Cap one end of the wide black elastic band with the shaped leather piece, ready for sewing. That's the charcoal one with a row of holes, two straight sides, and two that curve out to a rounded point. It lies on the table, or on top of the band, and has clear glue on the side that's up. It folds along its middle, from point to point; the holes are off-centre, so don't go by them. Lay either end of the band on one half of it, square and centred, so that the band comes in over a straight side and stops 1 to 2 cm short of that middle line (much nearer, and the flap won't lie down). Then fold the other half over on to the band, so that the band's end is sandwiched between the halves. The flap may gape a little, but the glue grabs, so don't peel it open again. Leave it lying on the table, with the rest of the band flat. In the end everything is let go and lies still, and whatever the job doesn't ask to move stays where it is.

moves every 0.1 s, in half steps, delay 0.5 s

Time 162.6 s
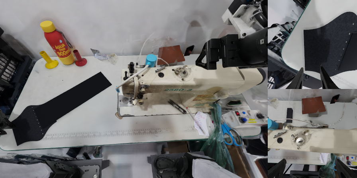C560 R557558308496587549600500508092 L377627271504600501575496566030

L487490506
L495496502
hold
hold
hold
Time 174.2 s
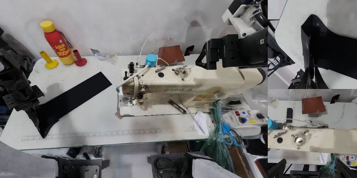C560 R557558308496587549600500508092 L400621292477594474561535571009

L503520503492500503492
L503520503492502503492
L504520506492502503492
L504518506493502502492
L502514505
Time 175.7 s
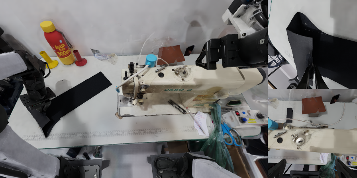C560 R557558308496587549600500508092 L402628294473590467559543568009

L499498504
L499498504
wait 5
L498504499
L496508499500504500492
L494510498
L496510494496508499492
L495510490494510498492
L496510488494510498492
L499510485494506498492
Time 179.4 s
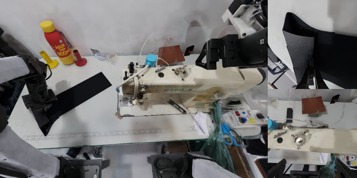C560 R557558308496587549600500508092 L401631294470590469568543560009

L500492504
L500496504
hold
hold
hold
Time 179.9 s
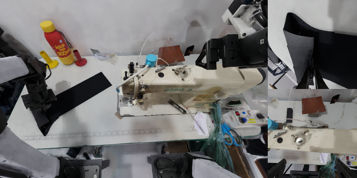C560 R557558308496587549600500508092 L401630294469590471568543559009

hold
L499498502500504500492
L499498502500508500492
L499498504500510500492
L500500500500512500492
L501504496498508499492
L503504493496506499492
L501504492
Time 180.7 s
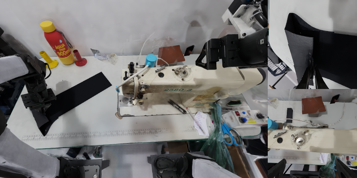C560 R557558308496587549600500508092 L401629295468591472569542558009

L503504493
L503504493
L502504494
hold
hold
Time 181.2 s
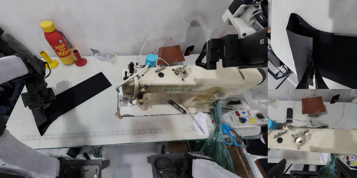C560 R557558308496587549600500508092 L401629295467591474572542555009

hold
hold
L500500500500500500528
L500500500500500500528
L500500500500500500519
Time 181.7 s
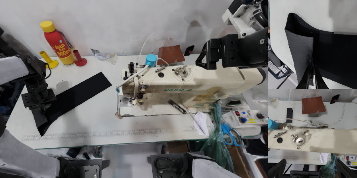C560 R557558308496587549600500508092 L401629295467590473572543554009

hold
hold
hold
L507472505
L513442510
L512422518524500494500
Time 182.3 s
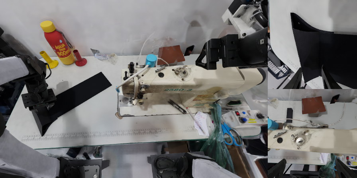C560 R557558308496587549600500508092 L401630294467590473572543554036

L503414531552496488500
L507410520565498476500
L511418504565500465500
L518444498552504465500
L522460504544506465500
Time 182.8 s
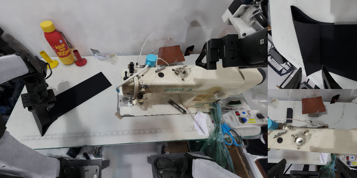C560 R557558308496587549600500508092 L403624294467591473574542553036

L522486509525508473500
L516500508514506480500
L512508507508504486500
L505508504504502491500
L503506503503500493500
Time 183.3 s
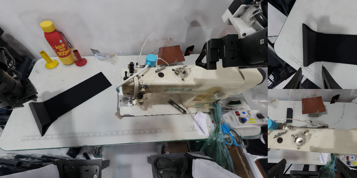C560 R557558308496587549600500508092 L403605295478597512575509565036

L501504503502500494500
L499504502
hold
hold
hold
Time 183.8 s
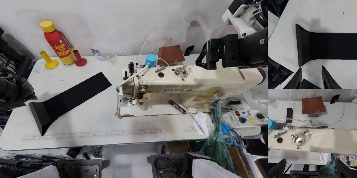C560 R557558308496587549600500508092 L405604296484597518577501564036

hold
hold
hold
hold
hold
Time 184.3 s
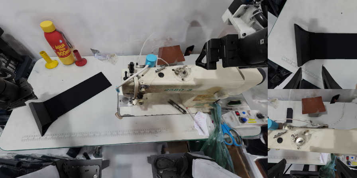C560 R557558308496587549600500508092 L405604296486597519577499564036

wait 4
L483524493497498497465
L468546488492498493464
L456582476485498488488
L453602471482500485500
L467594474484504485500
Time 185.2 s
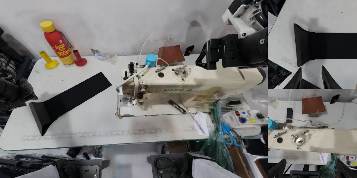C560 R557558308496587549600500508092 L405605296486597518577499564036

L483578478488506487500
L498542489495506492500
L505518493498504495500
L507504498
L506502500
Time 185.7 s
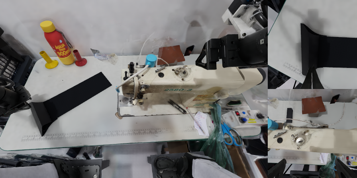C560 R557558308496587549600500508092 L394620292491599510574500567000

L506502500
L506502500
L506502500
L504502500
L504502500
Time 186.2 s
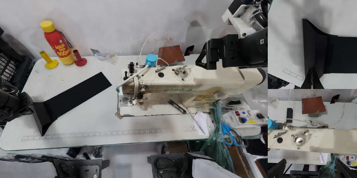C560 R557558308496587549600500508092 L393625291494600508575500566000

hold
hold
hold
hold
L501504503
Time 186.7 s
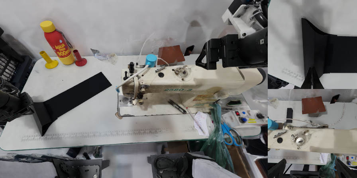C560 R557558308496587549600500508092 L394625291495600508576499566000

L501510503
L500510500
L503512499
L502516501
L506518502
L507518503
L509516505
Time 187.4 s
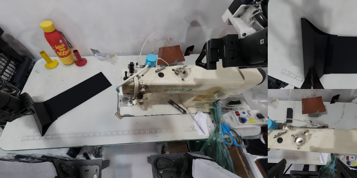C560 R557558308496587549600500508092 L394626291494600508576499566000

L510514508
L512516509
L512518507
L510520506
L510520506
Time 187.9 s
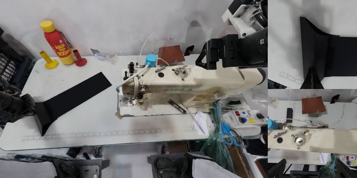C560 R557558308496587549600500508092 L394629291494599508576499565000

L509520505
L509520504
L507520503
L506520502
L506520502
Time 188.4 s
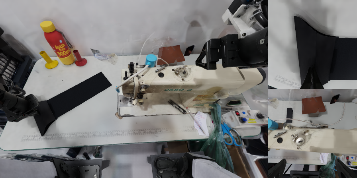C560 R557558308496587549600500508092 L395631292494599509576499565000

L506520500
L506516500
L506512500
L504510500
L504510500
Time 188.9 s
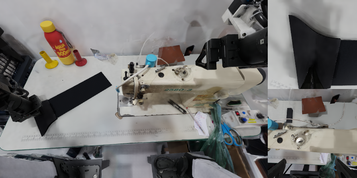C560 R557558308496587549600500508092 L396634293494599509576498565000

L504510500
L504510500
L504508500
L500500500500500500500
hold
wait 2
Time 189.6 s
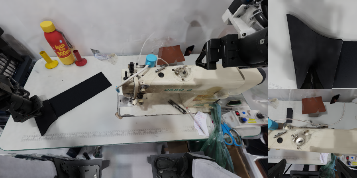C560 R557558308496587549600500508092 L396635293494599509576498565000

L500472500500500500540
L500446500500500500540
L505408510505500504540
L509382521512502507522
L502348546524500520512
L501336552531500525500
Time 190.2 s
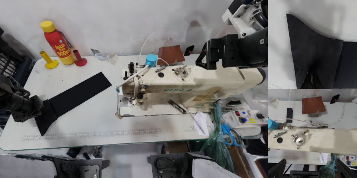C560 R557558308496587549600500508092 L396635293494599508576500566015

L505362543527498524500
L504386529522496519500
L497422518516496515500
L490442513513496511500
L486454508511496511500
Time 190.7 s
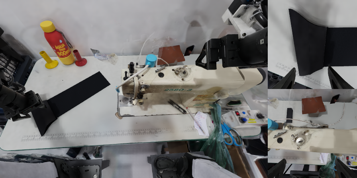C560 R557558308496587549600500508092 L401618294494600508577499564060

L486456508509498510500
L486456508509498510500
L486456508511498511500
L489464506509498510500
L492476503506498507500
